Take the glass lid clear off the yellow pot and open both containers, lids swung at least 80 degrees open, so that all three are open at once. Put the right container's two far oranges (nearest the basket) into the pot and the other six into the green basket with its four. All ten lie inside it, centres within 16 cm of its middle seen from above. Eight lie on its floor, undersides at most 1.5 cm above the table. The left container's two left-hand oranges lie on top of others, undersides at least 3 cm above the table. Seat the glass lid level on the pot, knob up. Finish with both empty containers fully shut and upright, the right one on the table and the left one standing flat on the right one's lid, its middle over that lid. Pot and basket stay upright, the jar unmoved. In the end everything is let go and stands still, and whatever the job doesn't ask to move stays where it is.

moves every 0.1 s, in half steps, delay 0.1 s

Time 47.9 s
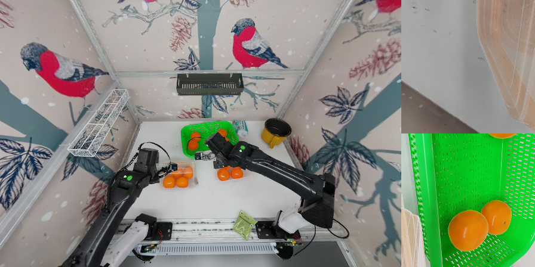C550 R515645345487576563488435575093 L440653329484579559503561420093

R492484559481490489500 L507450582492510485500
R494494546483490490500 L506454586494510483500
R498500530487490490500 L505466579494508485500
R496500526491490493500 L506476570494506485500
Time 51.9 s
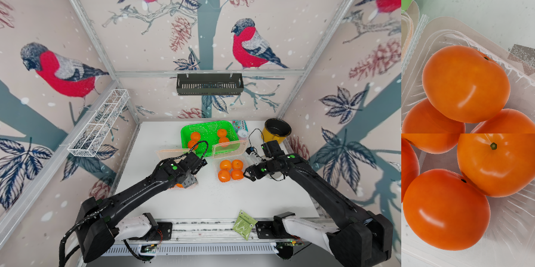C550 R561671325466592521584519552079 L481671322501590543549537421075

R491496489497496504500
R491496489
R491496491
R493498491
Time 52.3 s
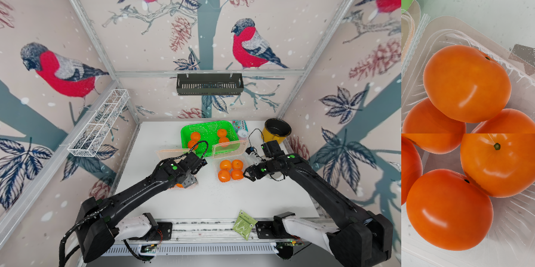C550 R560671324465591521583520552079 L481671322501590543549537421075

R497498494
R499498496
R501498496
R501498496
R501498496
R488514500499498496500
R477530507497500492500
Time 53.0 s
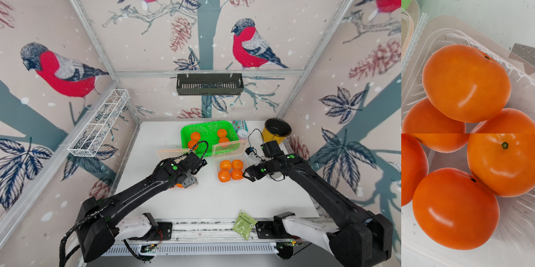C550 R560671324464591520582521553079 L481671322501590543549537421075

R459556516492500483504
R456576528491504475500
R463580533495506477500
R474572539502508484500
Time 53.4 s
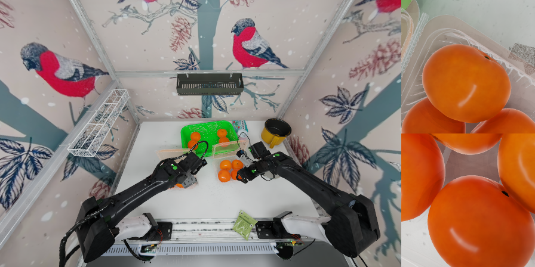C550 R552680323470595511581519555082 L481671322501590543549537421075

R487554538509510491500
R490548531509508495500
R491542523508504497500
R491536519506502497500
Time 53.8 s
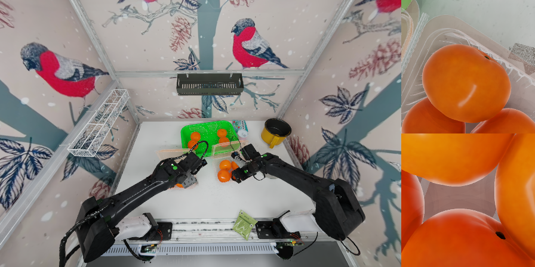C550 R549690327474596512584516552082 L481671322501590543549537421075

R496524514505502497500
R501516510
R503510506503502496494
R503510505503502496494
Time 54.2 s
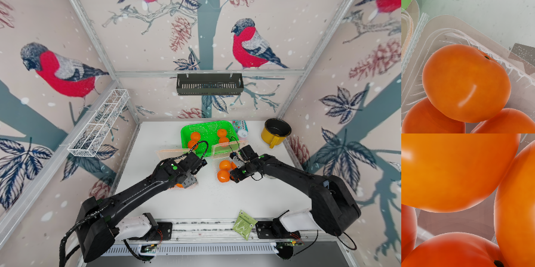C550 R548692328474596513584516552080 L481671322501590543549537421075

R505510505503502494488
R505510505503500494488
R503508505503500496488
R503508505503500496488
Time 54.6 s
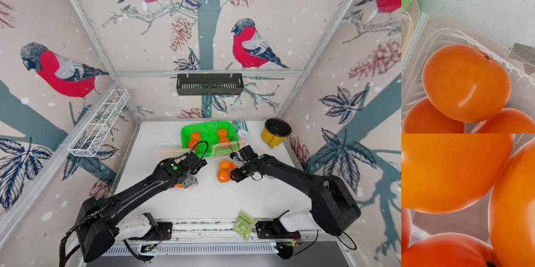C550 R548692328474596514584515552070 L480672322501590543549537421075

R503508505503500496488
R503508505503500496494
R503508505503500496494
R503508505503500496494
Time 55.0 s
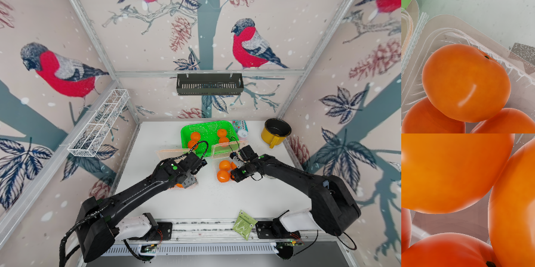C550 R548692328474596514584515552069 L480672322501590543549537421075

R503508505503500496504
R503506505
R503506505
R504506503
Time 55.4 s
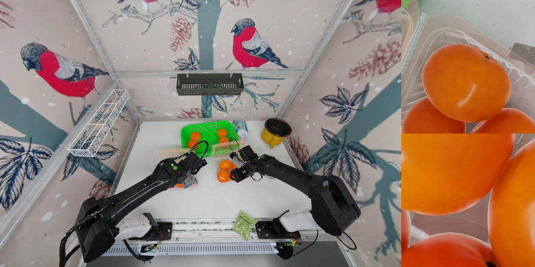C550 R548692328474596514584515552069 L480672322501590543549537421075

R504504503
R504482503
R504460503
R502422502
R500386502
R487348506514496500500
R477330507524492501500
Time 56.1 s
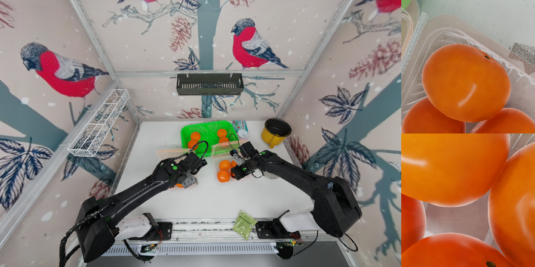C550 R546680330475595516583513553069 L480672322501590543549537421075

R466332511524490499500
R463340521522490499500
R459350535520490499500
R456362542519490497500
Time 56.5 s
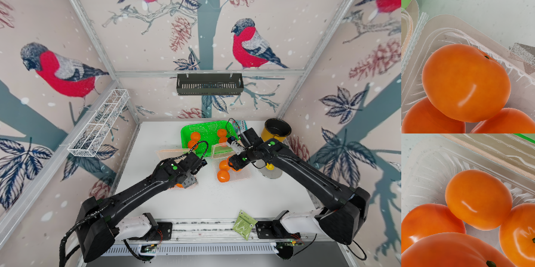C550 R537652335469590529579507561069 L480672322501590543549537421075

R455384550517490494500
R454396556519490493500
R454424566519490493500
R453444576519490493500
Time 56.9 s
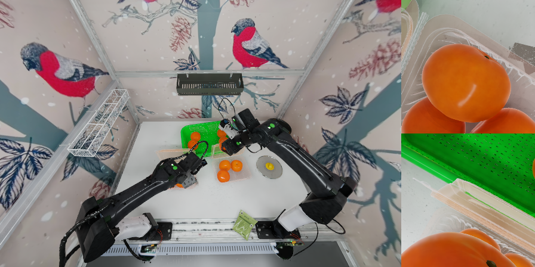C550 R526634346466586538575501566069 L480672322501590543549537421075

R448480594519492491500
R440500609521492491500
R435524614521492491500
R433536618523490493500
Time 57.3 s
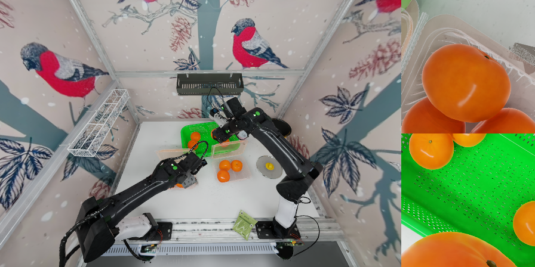C550 R516635363468584543572493568069 L480672322501590543549537421075

R445546603521492495500
R455546589520494499500
R472540567518496501500
R484530554518500504500
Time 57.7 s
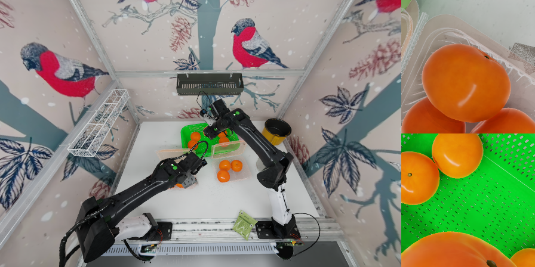C550 R507647375469584545569487571069 L480672322501590543549537421075

R492514539514500504500
R496494530513502506500
R498468526515502506500
R501472522513502506500
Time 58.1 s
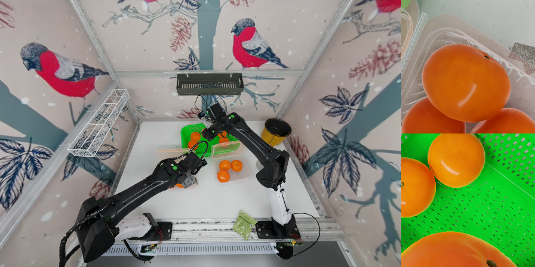C550 R506652377469583546568486571069 L480672322501590543549537421075

R506474517510502503500
R506476515510502503500
R506476513508502503500
R506476513508502503500
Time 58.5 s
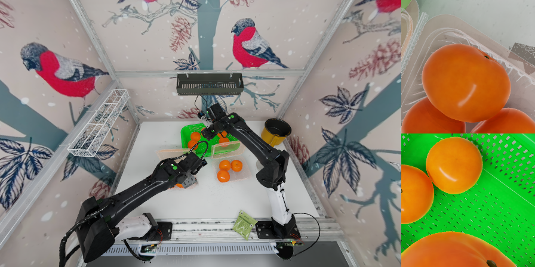C550 R505652378469583547569485571069 L480672322501590543549537421075

R506476513508502503500
R506476513508502503500
R506476513508502503500
R506476513508502503500
R506476513508502503500
R504476513508500503500
R505476511508500503500
R503478508508500503500
R501480506506500503500
R501482504
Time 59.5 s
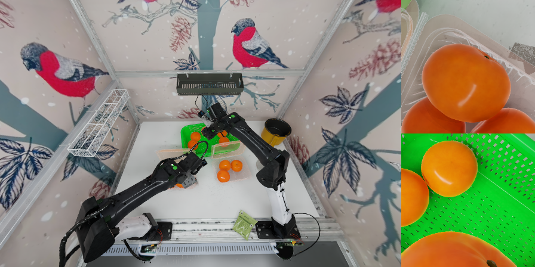C550 R506651379468582548569484571069 L480672322501590543549537421075

R502482502
R502482502
R502482502
R502482502
R502482502
R502482502
R502482502
R499506510502500502500
R494530517500498502500
R488570527492494503500 L497518510501500496500
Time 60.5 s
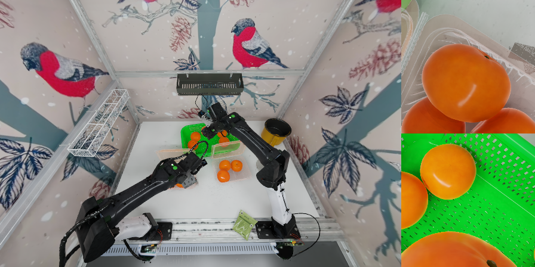C550 R506650380468581550569484571069 L480672322501590543549537421075

R481612534482492499500 L494536517501500492500
R475652537474488498500 L492562531500500484506
R469672534468484498500 L498574544504502474506
R470658524470484500500 L513570550506506475500
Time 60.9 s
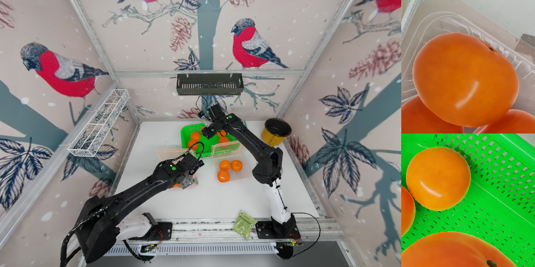C550 R505662386467583545568487572069 L476680324500591540553534422078

R473632518475484503500 L527560552507508477500
R479602503481488503500 L531546549508510485500
R485590494486490502500 L526536542510508489500
R488576488490494503500 L522526533509506491500
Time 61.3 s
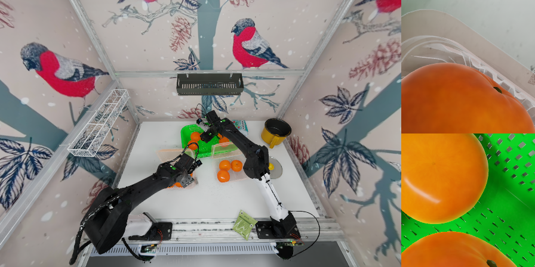C550 R502681391465587536564494576069 L477692330508591540555530422080

R490576488492494503500 L516520529507504493500
R492560487492496501500 L511510520507504495500
R489530490495496503500 L510506514505504495500
R489512494497496506521 L511502510505504497494
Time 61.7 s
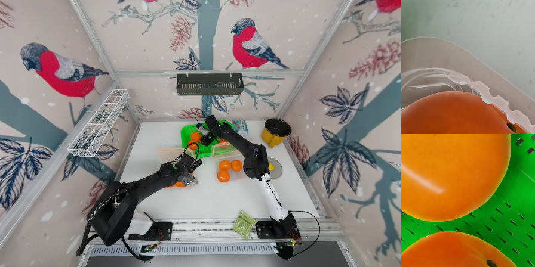C550 R502689391466588534563495577069 L478694332509590542555531422080

R491514491495496503521 L509500509505504497494
R494518487494496501514 L509500509505504497488
R496520485492496501500 L509500509503504496488
R496520483492496501500 L509500507503504496488
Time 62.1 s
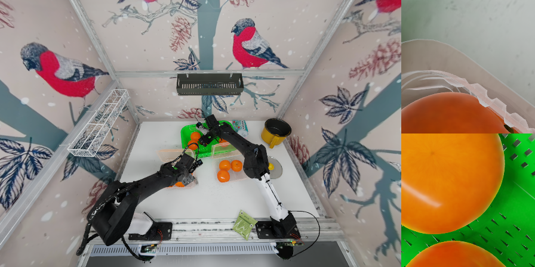C550 R501688392465587535563494577089 L478694332509590542555531422073

R496520483492496501500 L507500507503504496488
R496520483490496501500 L507498507503502496494
R496520483490496501500 L507498509505502497494
R496520483490496501500 L507498509505502497494
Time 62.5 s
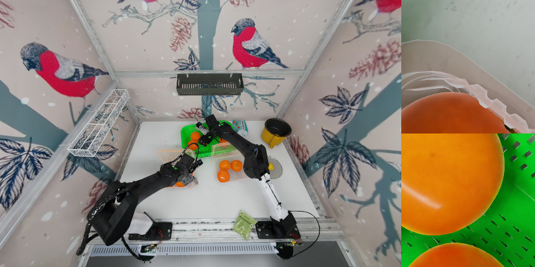C550 R501688392464586536563494577089 L478694332509590542554531422073

R498522484490496501500 L507498509505502497504
R508502475490496499500 L507498507
R517484468490496499500 L507498507
R532450458490500501500 L507498507
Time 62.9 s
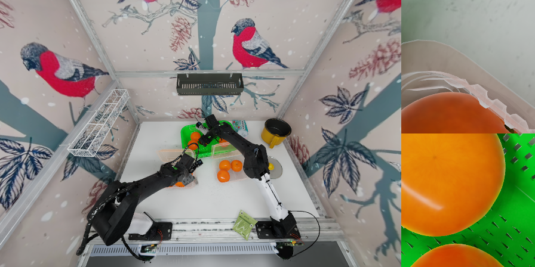C550 R501688391464587535563495578089 L478694332509590542555531422073

R543414452490502503500 L507498507
R546374458482520512500 L505474507
R545356468475538519500 L505450507
R550362448469546520500 L510414503
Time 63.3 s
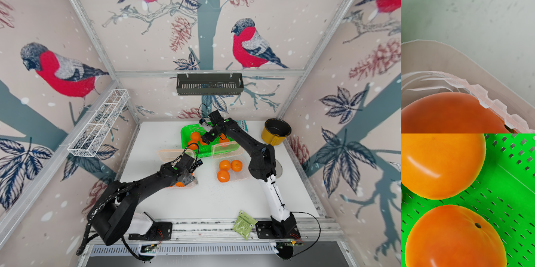C550 R508670389463585537569498573089 L478694332509590542554530422073

R560380422466546515500 L514384502505500497500
R571416381463536505500 L536360489502490488500
R577418367470526498500 L551356467495478481500
R585426356479518493500 L566354459480464473500
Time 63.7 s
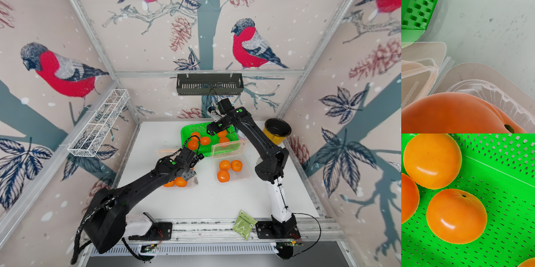C550 R518650379465586536581509557089 L484675333513589544557530424073

R585430358489512490500 L570354463468452467500
R583462354491506489500 L567364485461444462500
R577486357493502489500 L563386495455442461500
R572528365488496496500 L545418512452442465500
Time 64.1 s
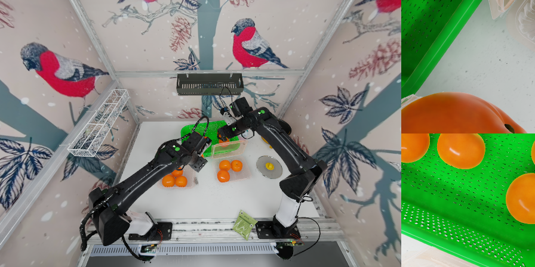C550 R530638360468587537584508554089 L496651335521589541574513434073

R566554374485494504500 L532432529454444467500
R561584379480492515500 L511456552458442470500
R555600384476488527500 L496472568461442474500
R539606396475486533500 L483504574463440477500
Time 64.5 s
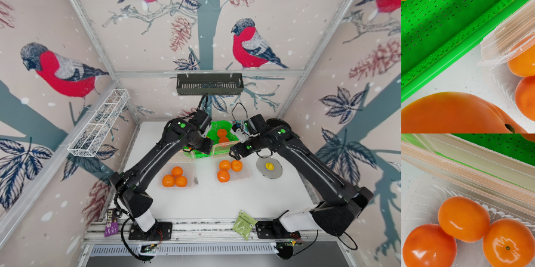C550 R545648336466590529583514554089 L502640347527591532591486462073

R519604406477484535500 L479528580465440479500
R489592434483482532500 L471568579460438482500
R472586454488484527500 L470592583458434484500
R456572480493488521500 L479606566457438492500
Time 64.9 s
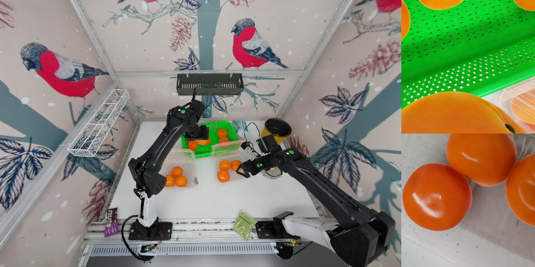C550 R550664324455587519578529555089 L496649363525594524597475496073

R450564495496492516500 L487606551458444500500
R460540500496494512500 L503586525469464502500
R470528496495496507500 L510566503482480499500
R483520490491498505500 L508532487490490499500
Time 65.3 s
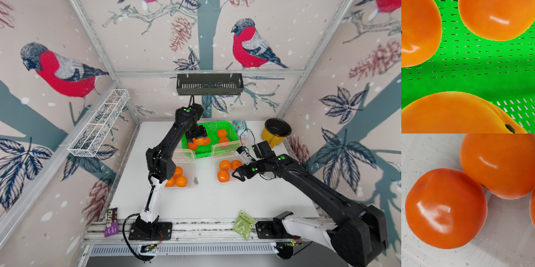C550 R545670325450585520576531557089 L494666371519597513595478521073

R488520482489498505500 L509504493499494496500
R493522479488498502500 L512474502507496493500
R493524477486498502500 L510470501507498493500
R493524475486496502500 L509472495505500495500
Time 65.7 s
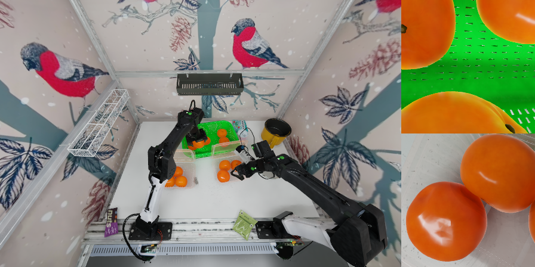C550 R545669327449583522576531558089 L494672371518598510595480525073

R493524475486496502500 L507472493
R493524475486496502500 L507472493
R493524475486498502500 L505472493
R493524475486498502500 L505472493
R495522477486498500500 L505472493
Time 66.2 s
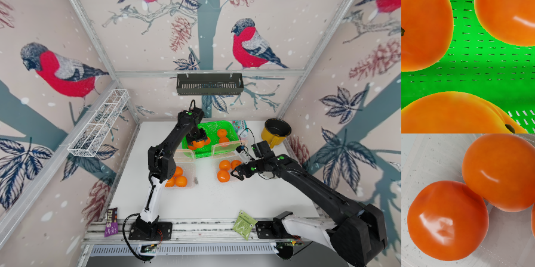C550 R544670326449584520575532558089 L494672371518598510595480525073

R495518481488498500500 L505472493
R497518481490498501500 L507472493
R497516481490498501500 L507472493
R496516483490498501500 L507472493
R496516483490498501500 L505472493
R496516483490498501500 L505472493
R496516483490498501500 L505472493
R496516483490498501500 L505472493
R496516483490498501500 L505472493
R496514483490498501500 L503472492
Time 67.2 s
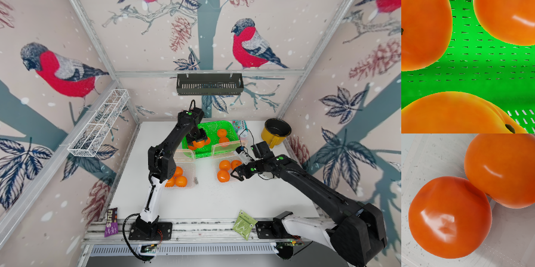C550 R544671325449584519575533557089 L495672371518598510595480525073

R498510488492498499500 L503472492
R499504492 L505472493
R501502494 L503472492
R501502494 L505474493
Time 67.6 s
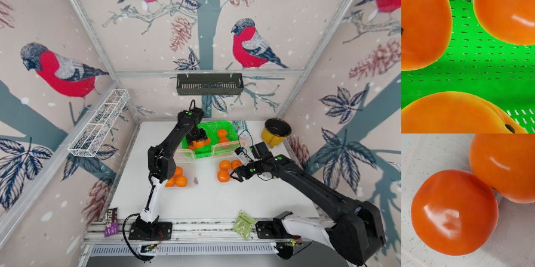C550 R544672324449584516575535557089 L495672371518598510595480525073

R501500494 L505474493
R503500496 L503474492
R503500496 L505474493
R503500496 L505474493
R503500496 L505474493
R503500496 L503474492
L503474492
L503476494
L503482494
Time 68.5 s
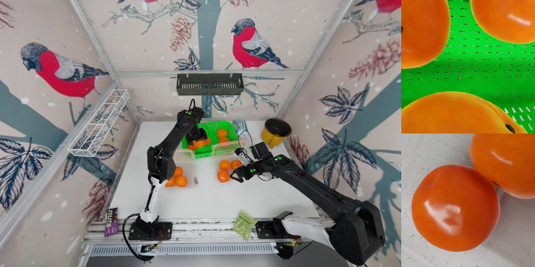C550 R544673323449585515575535557089 L495670371519598511595479525073

L503488494
L503486494
L503486494
L503488494
R498498502 L503488494
R498498502 L503488494
L503486494
R499498504 L503488494
L503488494
L503488494
L503488494
R498496502 L503488494
R498496502 L503488494
R500496502 L503488494
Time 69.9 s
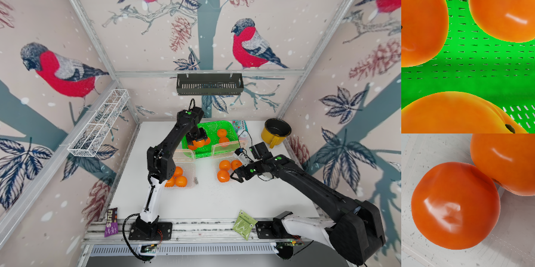C550 R544673323449585515575535556089 L495670371520597511594478525073

R500496502 L501492496
R500496502 L500496498
R500496502
R500496502
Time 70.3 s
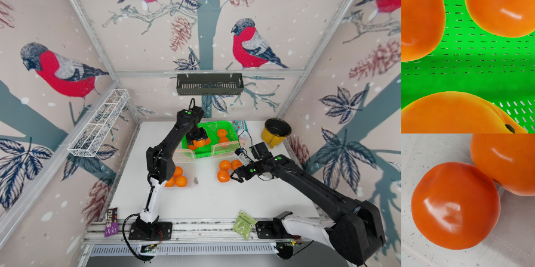C550 R544672323449585515575535557089 L495669370520597511594478524073

R498496502
R498496502
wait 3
L510524501499504506500
L522552503496508512500
L532590504495514520500
L537628509492518527500
L521642509490514525500
L504634513494510517500
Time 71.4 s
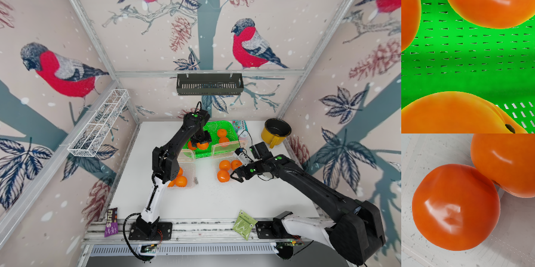C550 R544672323449585515575535557089 L501677369515599508597484519073

L492602513499504510500
L490580517503502506500
L491552519505502505500
L490536515
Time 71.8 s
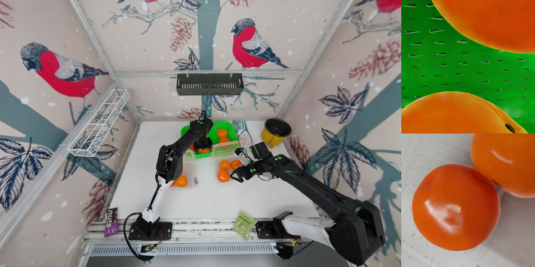C550 R544672323449585515575535557090 L503691369511599505598489517073

L490524511501502504521
L489522507501502504521
L487522504499502506513
L487522504499502506500
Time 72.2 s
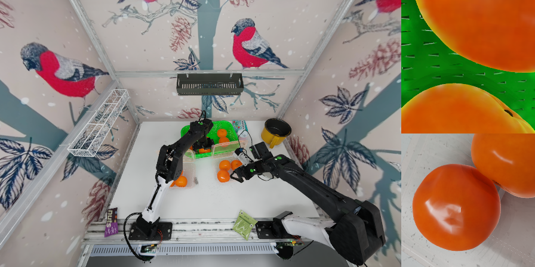C550 R544672323449585515575535557090 L503692370511599507598488516092

L485520504499502506500
L485520504499502506500
R487516504 L485520504499502506500
R473532506 L485520504499502506500
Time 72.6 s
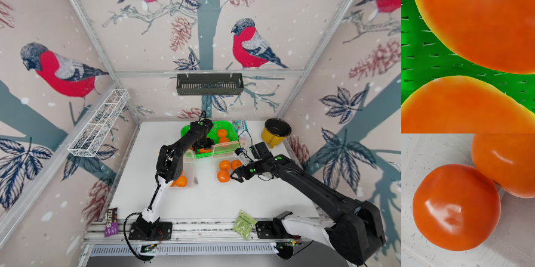C550 R543672323449584515574535557090 L503692370511599507598488516092

R452560509 L484496502499502506500
R442588510 L484474500
R448596513496506497500 L480438497498502502500
R455586520500508498500 L478408497498504500500
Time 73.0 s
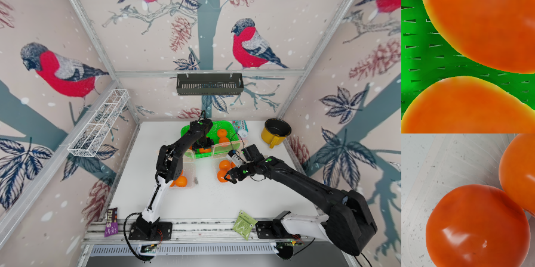C550 R533681323448584512572536559090 L502688370511599508598488515092

R466566524504510499500 L462400495499524492500
R473556522504510499500 L447410489496542485500
R482548516502508498500 L442430466495568489500
R488546510500506498500 L452420455503588492500
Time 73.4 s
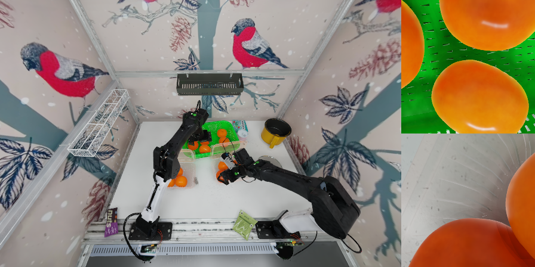C550 R527689326447584515573536558090 L495673372516598508599483502092

R497536504 L476410438515606496495
R504530501 L492410428520616499495
R506524499499504496494 L505430420519620507494
R508526497499504496494 L515446419520620513500
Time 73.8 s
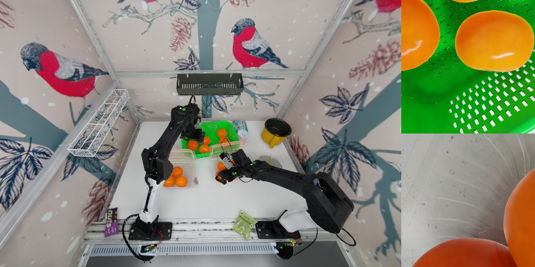C550 R526690327447583516573536558088 L490658364521597509587486453087

R509526495499504496488 L524470418519620521500
R509526493497502495488 L526482419518618527500
R509524493497502495488 L519488424520618527500
R511524493497502494488 L512492429520616529500
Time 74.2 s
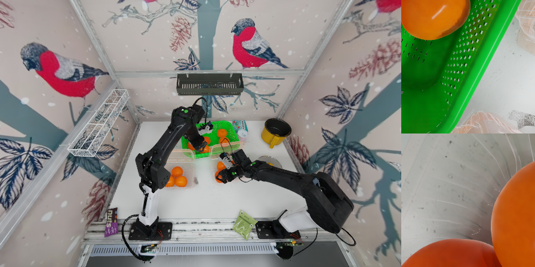C550 R526690328446583517573536558074 L495654350515599507547500411086

R511524493497502494488 L503498434518614529494
R511524493497502494488 L502498442516614527494
R519504491497502495494 L494504441512614526495
R530482488497502495494 L487510438510616528500
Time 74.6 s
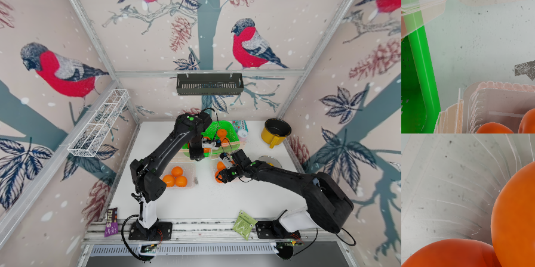C550 R526690328446583517573536558072 L495654338504600508491509401079

R543446484497502494494 L467518431506616531500
R549412483499500494504 L451522429502616531500
R542374504509492491500 L433530430489606537500
R532356519516484486500 L423536433475596545500
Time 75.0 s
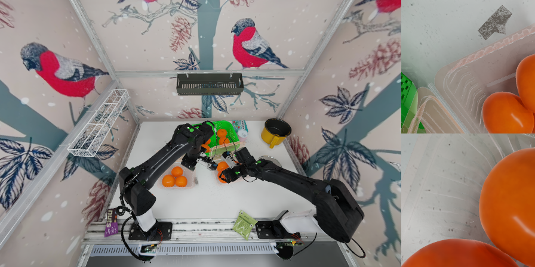C550 R530678327447583518574534558072 L487657325493599509439503420079

R526352530521476479500 L433544446469576546500
R528358532524472471500 L440552451465558546500
R527368540525470465500 L454558465473536533500
R526382548526468459500 L467568477479522521500
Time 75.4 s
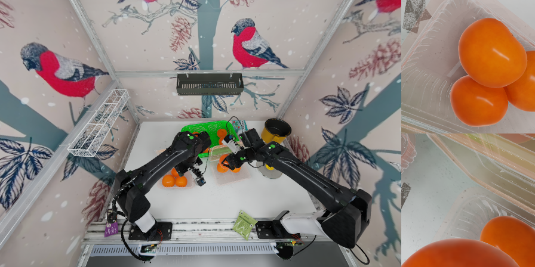C550 R529648336449581528567518572072 L478663319475597503420481444079

R522408560526468457500 L482554485486512512500
R521428568526470457500 L495532495491508507500
R519464577524472459500 L500516498495504503500
R516490589522472459500 L499512496494502503500
